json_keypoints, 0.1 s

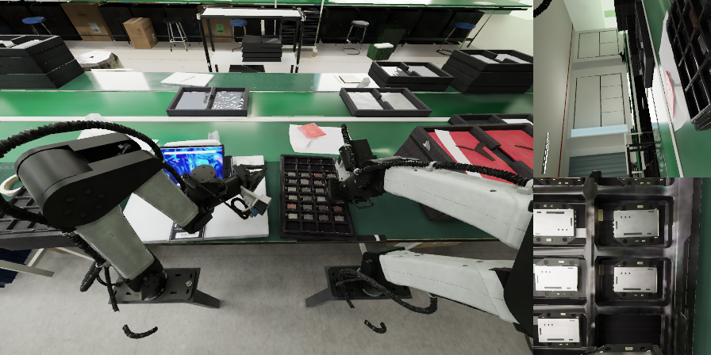R 243 -247 46, 35 -1 -94, -5 -100 -1, 28. L 282 -1 131, 57 -82 -3, 6 8 -100, 22. Camera -77 -1 558, 62 -2 -79, -2 -100 1
{"right": {"points": [200.7, -245.3, 158.6, 243.8, -222.9, 46.3, 241.2, -270.6, 46.0]}, "left": {"points": [213.7, 97.5, 134.7, 283.0, 0.3, 109.9, 280.5, -3.0, 152.1]}}

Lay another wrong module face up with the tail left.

{"right": {"points": [205.2, -247.7, 163.7, 255.3, -226.2, 54.6, 252.3, -269.8, 53.4]}, "left": {"points": [213.4, 97.6, 136.3, 282.4, 0.2, 111.8, 279.5, -3.2, 154.5]}}
